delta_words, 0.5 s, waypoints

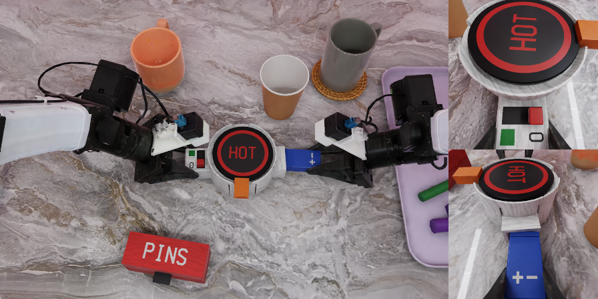R 138 702 327, -86 50 7, 7 -1 100, 34. L -75 699 326, 74 67 0, 1 -1 -100, 44. Camera 723, -2 89 45, 100 2 0

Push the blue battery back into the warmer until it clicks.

R right 9 up 7 near 4 cw 3 tipright 6 close 34 L right 5 near 3 cw 1 close 44
